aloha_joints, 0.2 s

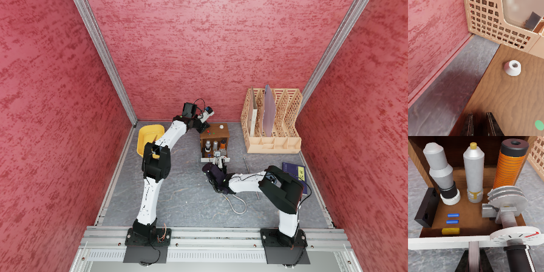R joints 55 112 56 12 45 34, 354 -8 72, 87 2 -49, 2 -100 0, 10. L joints -18 133 120 -31 27 26, 558 38 166, 46 -63 -62, -82 -57 -3, 17. Camera -119 63 891, 63 -1 -77, 0 -100 1
[-0.320, 2.318, 2.095, -0.541, 0.466, 0.450, 0.18, 0.962, 1.950, 0.985, 0.206, 0.781, 0.586, 0.11]

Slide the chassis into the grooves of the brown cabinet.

[-0.321, 2.327, 2.096, -0.566, 0.468, 0.445, 0.17, 0.945, 1.936, 0.964, 0.251, 0.726, 0.526, 0.00]
